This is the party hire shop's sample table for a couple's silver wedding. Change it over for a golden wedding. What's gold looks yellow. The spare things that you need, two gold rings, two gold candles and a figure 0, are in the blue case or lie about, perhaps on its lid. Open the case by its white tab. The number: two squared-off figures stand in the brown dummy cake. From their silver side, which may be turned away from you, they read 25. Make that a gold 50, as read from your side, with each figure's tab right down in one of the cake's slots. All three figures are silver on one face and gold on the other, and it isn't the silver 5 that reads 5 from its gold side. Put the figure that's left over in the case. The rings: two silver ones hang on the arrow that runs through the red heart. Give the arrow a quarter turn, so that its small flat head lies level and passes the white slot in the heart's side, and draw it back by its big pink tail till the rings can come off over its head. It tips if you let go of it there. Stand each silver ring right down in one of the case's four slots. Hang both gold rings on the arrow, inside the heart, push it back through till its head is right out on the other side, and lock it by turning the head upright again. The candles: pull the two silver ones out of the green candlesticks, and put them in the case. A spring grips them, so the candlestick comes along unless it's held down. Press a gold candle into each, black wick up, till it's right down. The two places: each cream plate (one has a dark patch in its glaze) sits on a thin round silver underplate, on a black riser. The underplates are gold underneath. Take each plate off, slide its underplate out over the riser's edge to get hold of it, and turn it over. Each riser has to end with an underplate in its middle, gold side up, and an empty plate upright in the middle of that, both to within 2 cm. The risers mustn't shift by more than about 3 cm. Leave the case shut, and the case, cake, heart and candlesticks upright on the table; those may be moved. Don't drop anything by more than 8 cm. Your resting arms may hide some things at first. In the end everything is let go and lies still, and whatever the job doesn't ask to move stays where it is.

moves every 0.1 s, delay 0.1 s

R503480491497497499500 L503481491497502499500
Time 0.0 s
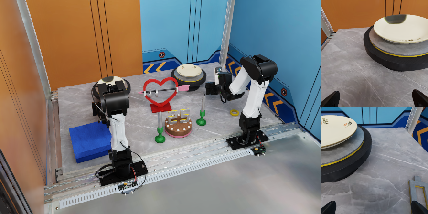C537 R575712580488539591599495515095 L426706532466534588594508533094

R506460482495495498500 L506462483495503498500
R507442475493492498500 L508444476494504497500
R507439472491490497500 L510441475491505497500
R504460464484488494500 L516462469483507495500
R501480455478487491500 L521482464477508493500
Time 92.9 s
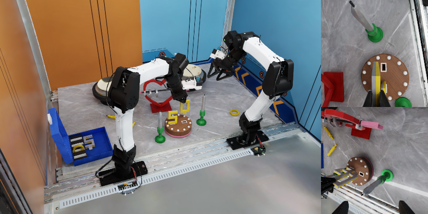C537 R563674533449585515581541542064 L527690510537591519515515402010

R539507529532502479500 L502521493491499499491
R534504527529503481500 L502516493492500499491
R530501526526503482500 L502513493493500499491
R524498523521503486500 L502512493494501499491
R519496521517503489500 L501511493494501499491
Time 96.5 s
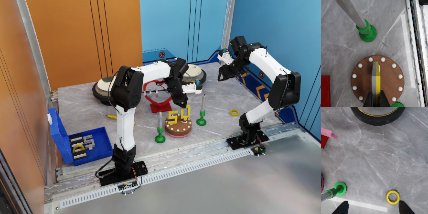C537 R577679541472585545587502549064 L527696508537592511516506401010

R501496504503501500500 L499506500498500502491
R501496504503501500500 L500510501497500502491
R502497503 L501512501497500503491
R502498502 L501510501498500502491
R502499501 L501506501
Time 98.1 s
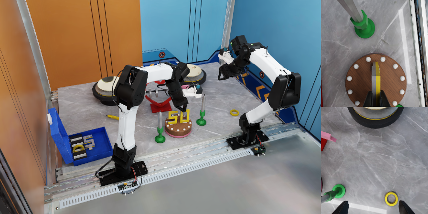C537 R578678542472583548587501549064 L528702509533594507516501401010

L501502501
L501502501
L501502501
L501502501
L501503501500500500514
L501503501501500501513
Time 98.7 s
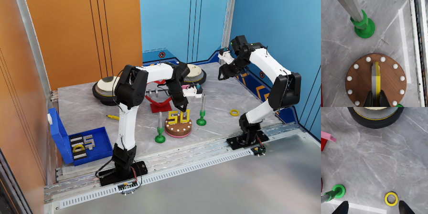C537 R578678542472583548587501549064 L528702509533594506516501401011

L501503501501500501511
hold
R485483492506486489500 L493480497505499497500
R470467483512472479500 L487463496509497495500
R460462471517460470500 L471453485512495488500
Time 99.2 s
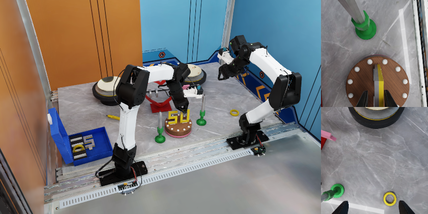C537 R573674540472583549580492559064 L528702510534594507516502401022

R465470465520457465500 L457446476514493482500
R475493458520459460500 L448446468513492479509
R479507456521459457500 L452446468513493477509
R480518455523460458495 L456454467512494476514
R480523456525461459495 L455463464511495476510
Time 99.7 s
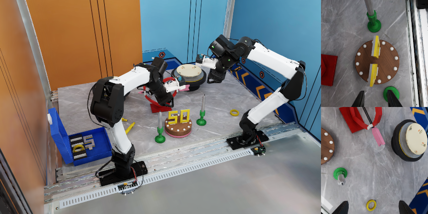C537 R554668520471581551515451586062 L507683500553580528532512406035

R479530458526463462494 L459483463510497478507
R478535461526465464500 L464499464510500480500
R476537464525466466495 L479511469507503485500
R472536464524465468500 L490512477506505488500
R466537465523464470500 L500507483506507492500
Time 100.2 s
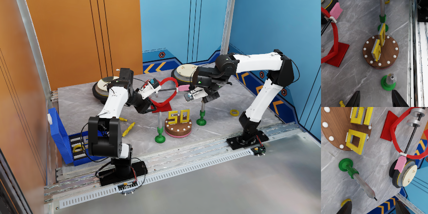C537 R542682501477578559447439559054 L490683491565564541546511412041

R461538465522463471500 L501504486506506494500
R456538467521462472500 L501500490506505496500
R453537468521461471500 L501498492506505497500
R446533471521459471500 L502498493505504498500
R440529472521458472500 L503499493504504498500
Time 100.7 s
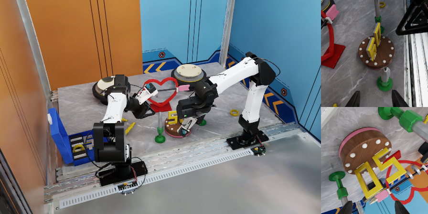C537 R524699488475573563409460511054 L489685489569560541544511411041

R440521479519461474500 L503499493503503499500
R444516485518464476500 L503498494503503499500
R458510491515471480500 L502498494503502499500
R470507495513477483500 L502498494503502499500
R486504500510486488500 L502498494503502499500
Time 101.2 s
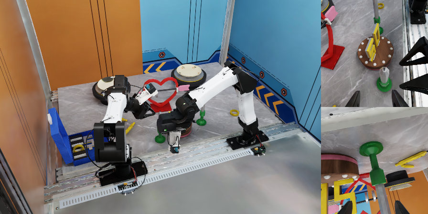C537 R502706481465570562407485466054 L489685489569559541543510411041

R494503502508492491500 L502498494503502499500
R500503504506496493500 L502498494503502499500
R502503504505498494500 L502499495503502500500
R502503504504499495500 L501500497
R503504504504500496500
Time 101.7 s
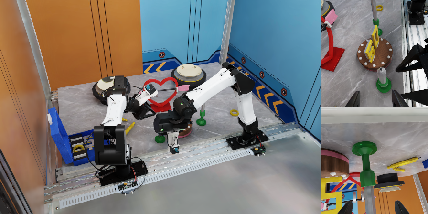C537 R501706481464570562409488461054 L490684488570558541542513410041

R503504503504500496500
R503504503504500496500
R503504503504500496500
R503504503504500496500
R503504504504500496500
R503504504504500495500
R504504504504500495500
R504504504504500495500
R504504504504500495500
R504504504504500495500
R504504504504500495500
R504504504504500496500
R504504503504500496500
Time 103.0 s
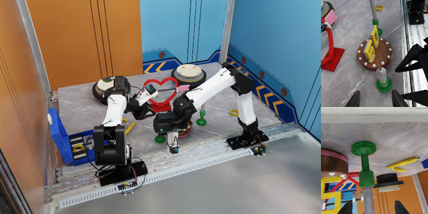C537 R500706481465570562409489460054 L490684488570558541542513410041

R504502503503500497500
R504502502503500497500
R504502502502500497500
R503502502502500497500
R503502502502500497500
R503502502502500497500
R501507507502502496500 L506503502498502500500
R499512512503503494500 L512507503496504500500
R498517516503505493500 L516510506494506501500
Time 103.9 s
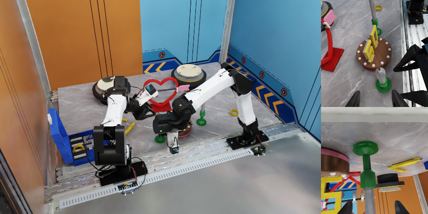C537 R500707482467570564408492461054 L492684486572558538538513409041

R498520518503505492500 L516513510492505502500
R499519517502505493500 L514514513493503502500
R499517516502504494500 L512510514495501503500
R501513512502503495500 L508506514498499503500
R501510508501502495500 L505502513500498502500
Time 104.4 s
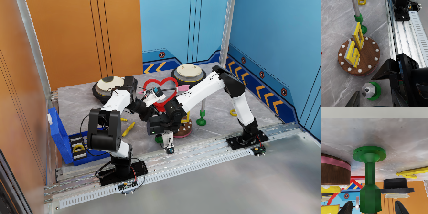C537 R498714489476570567405499468054 L499692488574563523529500404041

R501505504501501497500 L501499511501498502500
R501502502 L499497510501497501500
R503502501 L499497508501497501500
R503501501 L498497507501497501500
R503501501 L498496507501497502500
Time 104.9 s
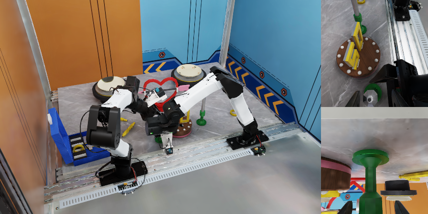C537 R498715490477570567405499469054 L499692488574564522529499404041

R503501501 L499496507502498502500
R503501501 L498496507502498502500
R503501501 L498496508502497501500
R503501501 L498496507501497501500
R502501501 L498496507501498501500
R502501501 L499497507501498502500
L499496507
L499496507502498501500
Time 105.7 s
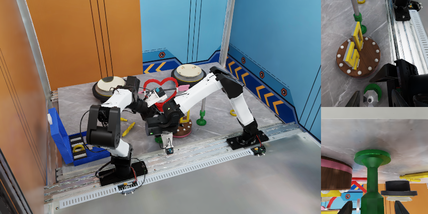C537 R498715490478570568405501469054 L499693488574564522529499404041

L498496507502497501500
L498496507502498501500
L498496507502498501500
L499496507502498501500
L499496506502498501500
L499496506502498501500
L498496507502498501500
L498496507502498501500
L499496507502498501500
L499496506502498501500
L499496506502498501500
L498496507502498501500
L498496507502498501500
L499496507502498501500
L499496506502498501500
L499496506502498501500
L498496507502498501500
L498496507502498501500
L499496506502498501500
L499496506502498501500
L499496506502498501500
L498496507502498501500
L498496507502498501500
L499496506502498501500
L499496506502498501500
L499496506502498501500
L498496507502498501500
L498496507502498501500
L499496507502498501500
L499496506502498501500
L499496506502498501500
L498496507502498501500
L498496507502498501500
L499496507502498501500
L499496506502498501500
L499496506502498501500
L499496507502498501500
L499496507502498501500
L498496507502498501500
L498496507502498501500
L499496507502498501500
L499496506502498501500
L499496506502498501500
L498496507502498501500
L498496507502498501500
L499496507502498501500
L499496506502498501500
L499496506502498501500
L498496507502498501500
L498496507502498501500
L499496506502498501500
L499496506502498501500
L499496506502498501500
L498496507502498501500
L498496507502498501500
L499496507502498501500
L499496506502498501500
L499496506502498501500
L498496507502498501500
L498496507502498501500
L499496507502498501500
L499496506502498501500
L499496506502498501500
L498496507502498501500
L498496507502498501500
L499496506502498501500
L499496506502498501500
L499496506502498501500
L498496507502498501500
L498496507502498501500
L499496507502498501500
L499496506502498501500
L499496506502498501500
L499496507502498501500
L498496507502498501500
L498496507502498501500
L499496507502498501500
L499496506502498501500
L499496506502498501500
L498496507502498501500
L498496507502498501500
L499496507502498501500
L499496506502498501500
L499496506502498501500
L498496507502498501500
L498496507502498501500
L499496507502498501500
L499496506502498501500
L499496506502498501500
L499496507502498501500
L499496507502498501500
L498496507502498501500
L498496507502498501500
L499496507502498501500
L499496506502498501500
L499496506502498501500
L498496507502498501500
L498496507502498501500
L499496507502498501500
L499496506502498501500
L499496506502498501500
L499496507502498501500
R500500500500500500460 L498496507502498501460
R500500500500500500460 L498496507502498501460
R500500500500500500466 L499496507502498501482
R500501500500500500475 L499496505501498501485
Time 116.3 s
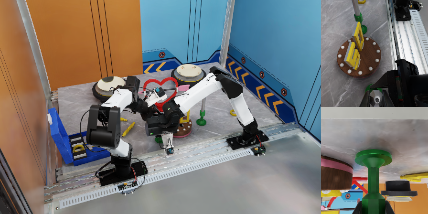C537 R498715490478570568405501469026 L499692489574564522529500404016

R500501500500500500475 L499496505501498501485
R500500500500500500475 L499496505501498501485
L499496505
L498496505
L498496505
L499496505
R500502500 L499491505
R500503500 L499487505
R500503500 L499484505
R500503500 L499486505
R501504500 L500484505
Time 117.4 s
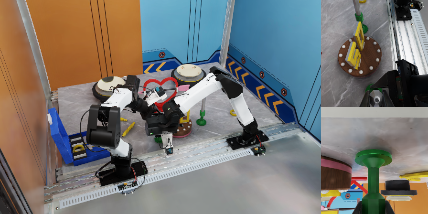C537 R498715490477570568405500469026 L499691489573565523530500405016

R502504500 L500482504
R502504500 L500482504
R502504500 L500482504
R502503500 L500485504
R502504500 L500488504
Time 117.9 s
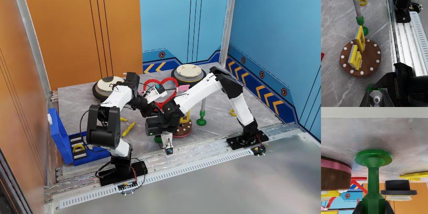C537 R498715490478570568405500469026 L499688489573565523530500405016

R502503500 L500491504
R502503500 L500491505
R502504500 L500491506
R502504500 L501491506
R502503500 L501491505
R502503500 L501491506
R502504500 L500491506
R502504500 L500491506
R502503500 L500491506
R502504500 L501491506
R502504500 L501491505
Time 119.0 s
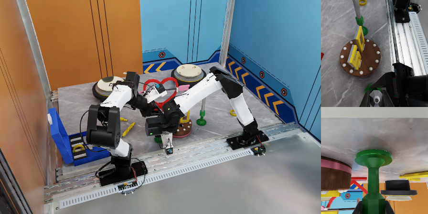C537 R498715490478570568405500469026 L499687489573565522530499405016

R502503500 L501492505
R502504500 L500494504
R502503500 L500494504
R502503500 L500494505
R502503500 L500494504
R502503500 L500494504
R502503500 L500494504
R502504500 L500494504
R502503500 L500494504
R502503500 L500495504
R502503500 L500497503
